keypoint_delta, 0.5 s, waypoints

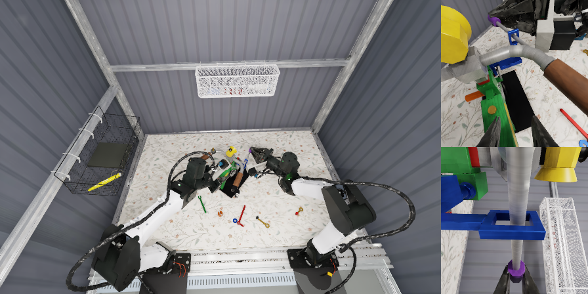R 143 680 542, -73 -1 69, -1 -100 -2, 14. L 8 700 418, 69 50 52, 53 14 -84, 34. Camera 898, -1 77 64, 100 1 0

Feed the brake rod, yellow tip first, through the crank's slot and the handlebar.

R492500486502498502502507503 L500500500502500497498499504
